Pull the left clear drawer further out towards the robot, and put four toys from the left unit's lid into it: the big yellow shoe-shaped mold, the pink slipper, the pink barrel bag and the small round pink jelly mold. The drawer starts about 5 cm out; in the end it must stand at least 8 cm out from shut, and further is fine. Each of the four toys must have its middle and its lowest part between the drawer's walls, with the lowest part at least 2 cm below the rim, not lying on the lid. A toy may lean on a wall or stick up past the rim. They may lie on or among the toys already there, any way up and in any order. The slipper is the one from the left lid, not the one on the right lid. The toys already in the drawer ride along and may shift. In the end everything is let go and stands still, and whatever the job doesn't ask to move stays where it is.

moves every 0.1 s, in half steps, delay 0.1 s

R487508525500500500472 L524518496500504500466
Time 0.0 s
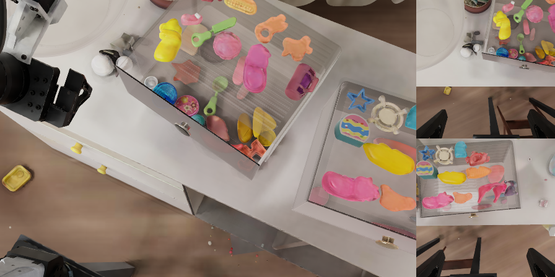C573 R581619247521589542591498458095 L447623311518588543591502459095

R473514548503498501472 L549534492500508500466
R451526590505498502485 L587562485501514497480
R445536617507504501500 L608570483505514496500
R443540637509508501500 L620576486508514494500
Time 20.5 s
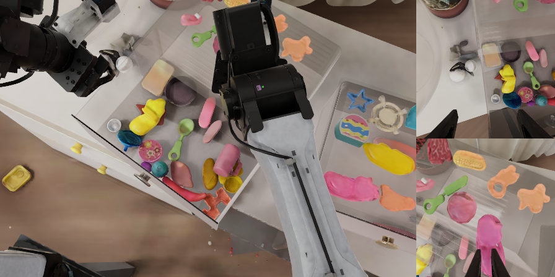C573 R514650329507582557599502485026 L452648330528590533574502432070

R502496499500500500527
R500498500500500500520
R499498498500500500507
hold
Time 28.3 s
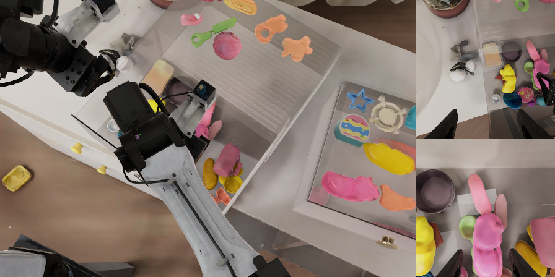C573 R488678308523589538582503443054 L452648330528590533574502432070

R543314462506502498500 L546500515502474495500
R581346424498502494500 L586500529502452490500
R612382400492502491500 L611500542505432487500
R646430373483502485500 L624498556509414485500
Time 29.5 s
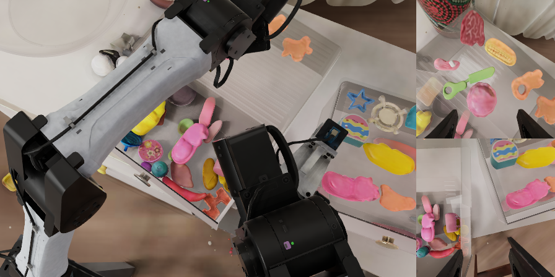C573 R527641277527588538580502440054 L507650348500583556598490515070

R508510477488494498500 L474490500506462508500
R508510479490496498500 L454496489501478513500
R510508478490496498500 L465488495504486509500
R510508478490498498500 L476486499505492507500
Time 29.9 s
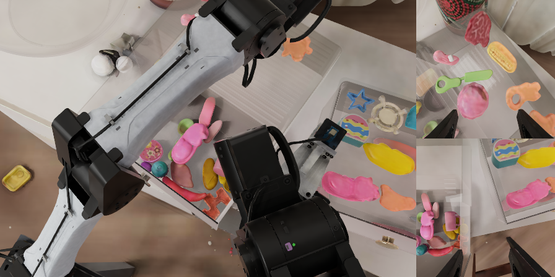C573 R527641276526589538581501441054 L508651349490582556594489531070

R508502483493498499500 L478486500503494507500
R505498487 L482486499503496507500
R503496492 L487484501
R503498497 L494488502
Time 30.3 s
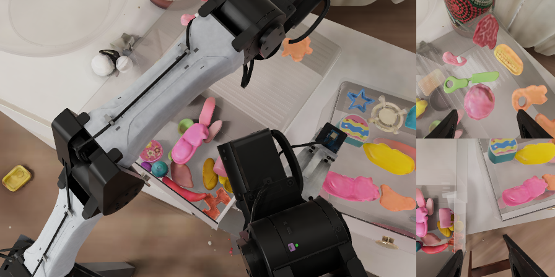C573 R528642274527590535582498442054 L506651348486581556594492534070

L499492503
L502494504
hold
hold
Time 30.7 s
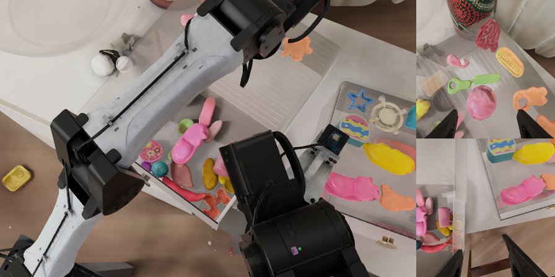C573 R528642274527590535582498442054 L505649348485580558594492535070

L503506501
L500510500
L500510500
L500510500
L500510500
L500510500
L500508500
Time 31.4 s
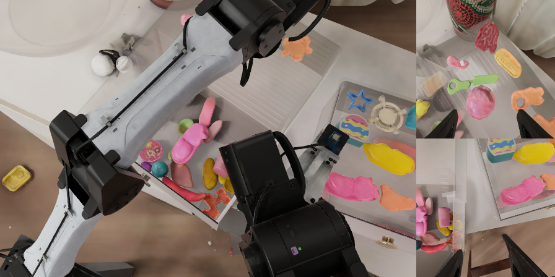C573 R528642274527590535582498442054 L505648348486580558594492535070

L503504501
hold
hold
L498526505496500502500
L495552509493500505500
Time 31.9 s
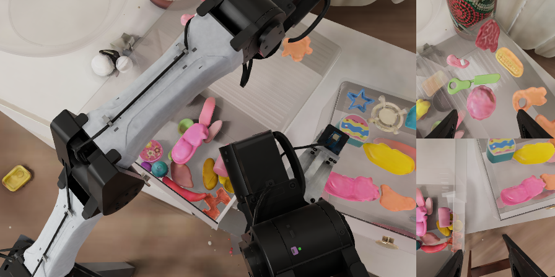C573 R528642274527590535582498442054 L505649348485580557594492535070

L494566507491500508500
L496560506490500507500
L504544505493502505500
L505544502492502506500
